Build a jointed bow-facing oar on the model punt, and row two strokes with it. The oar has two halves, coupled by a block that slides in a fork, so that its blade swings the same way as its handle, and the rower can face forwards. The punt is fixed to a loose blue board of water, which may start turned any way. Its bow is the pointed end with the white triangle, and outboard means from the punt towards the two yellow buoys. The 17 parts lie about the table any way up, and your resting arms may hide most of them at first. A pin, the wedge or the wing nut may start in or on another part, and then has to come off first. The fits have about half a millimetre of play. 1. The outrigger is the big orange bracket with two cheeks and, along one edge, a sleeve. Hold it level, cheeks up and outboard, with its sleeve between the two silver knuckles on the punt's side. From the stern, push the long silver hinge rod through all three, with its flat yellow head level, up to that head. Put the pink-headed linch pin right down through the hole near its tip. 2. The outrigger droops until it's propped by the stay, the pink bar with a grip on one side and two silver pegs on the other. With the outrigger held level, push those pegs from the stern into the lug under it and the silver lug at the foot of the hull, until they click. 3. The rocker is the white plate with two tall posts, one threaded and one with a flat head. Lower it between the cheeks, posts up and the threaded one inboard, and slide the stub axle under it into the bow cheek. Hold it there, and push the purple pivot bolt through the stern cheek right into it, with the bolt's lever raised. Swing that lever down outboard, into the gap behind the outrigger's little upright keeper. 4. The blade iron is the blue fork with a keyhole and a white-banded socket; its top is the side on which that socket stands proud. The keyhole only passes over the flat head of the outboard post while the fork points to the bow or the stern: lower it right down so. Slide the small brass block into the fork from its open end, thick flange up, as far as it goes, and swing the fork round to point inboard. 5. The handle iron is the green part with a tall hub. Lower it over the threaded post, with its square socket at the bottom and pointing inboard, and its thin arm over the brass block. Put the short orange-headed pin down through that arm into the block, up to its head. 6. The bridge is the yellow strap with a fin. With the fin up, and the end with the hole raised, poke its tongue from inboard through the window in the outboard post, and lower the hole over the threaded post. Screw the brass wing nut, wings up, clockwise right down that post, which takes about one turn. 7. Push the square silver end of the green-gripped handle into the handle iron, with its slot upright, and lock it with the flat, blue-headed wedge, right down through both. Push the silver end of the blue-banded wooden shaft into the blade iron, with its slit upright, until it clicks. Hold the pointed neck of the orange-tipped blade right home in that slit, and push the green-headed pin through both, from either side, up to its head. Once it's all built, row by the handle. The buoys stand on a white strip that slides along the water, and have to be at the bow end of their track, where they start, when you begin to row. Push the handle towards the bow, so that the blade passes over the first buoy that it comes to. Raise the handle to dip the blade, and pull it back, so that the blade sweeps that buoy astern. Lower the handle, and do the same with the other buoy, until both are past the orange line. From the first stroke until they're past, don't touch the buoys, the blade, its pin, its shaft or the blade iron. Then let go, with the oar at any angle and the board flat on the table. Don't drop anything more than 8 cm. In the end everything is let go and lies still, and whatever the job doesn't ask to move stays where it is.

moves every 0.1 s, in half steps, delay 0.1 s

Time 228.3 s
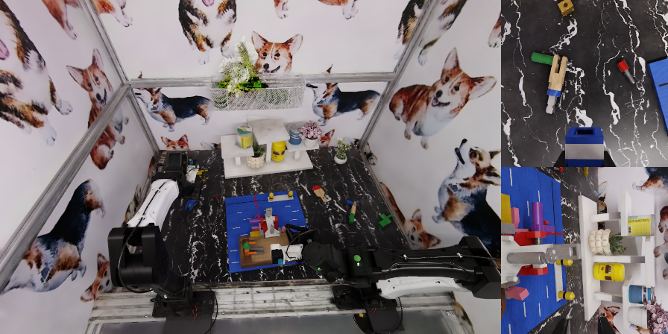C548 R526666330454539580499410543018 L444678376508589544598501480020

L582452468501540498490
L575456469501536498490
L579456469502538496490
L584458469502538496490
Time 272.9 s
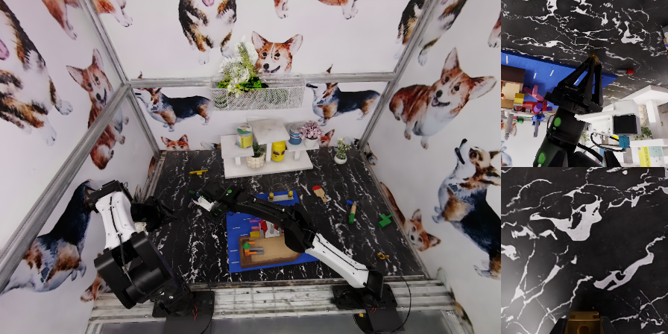C548 R453709366458588521546501589020 L429670345553578533447500585026

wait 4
R499504502
R499510502
R499510502
R501516503
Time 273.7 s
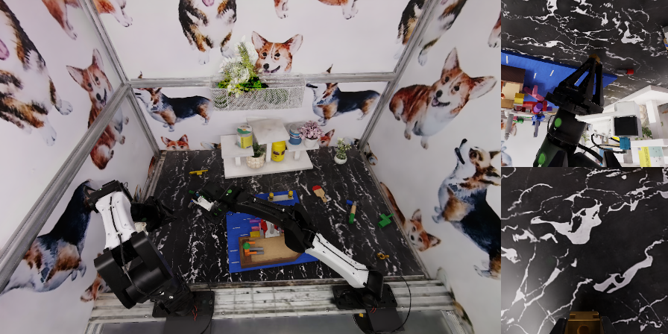C548 R453710366458588521546501589020 L429670345553578533447500585026

R499514502
R500516500
R501512498
R500504500
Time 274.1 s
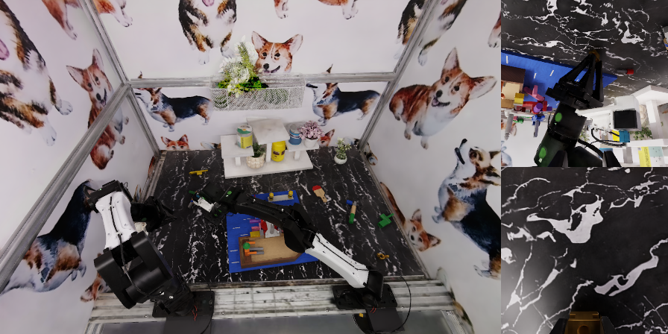C548 R452712366458588521546501589020 L429670345553578533447500585026

hold
hold
hold
hold
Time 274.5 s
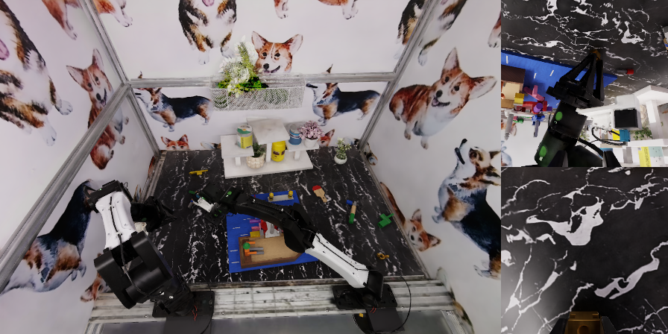C548 R452712367457588521546501589020 L429670345553578533447500585026

R504502497
R506502497
R506502497
R506502497
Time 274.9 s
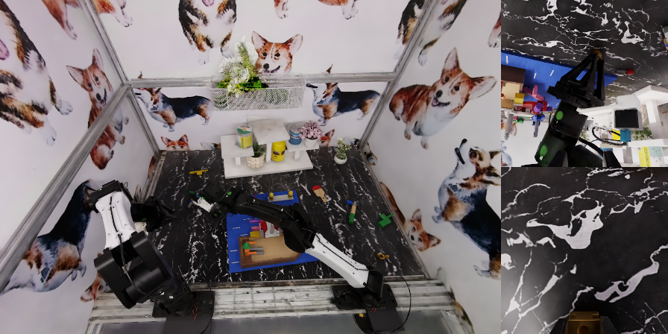C548 R452712367457587521546501589020 L429670345553578533447500585026

R505502496497502496514
R505502496496502498514
R506502497496502498513
R499496502
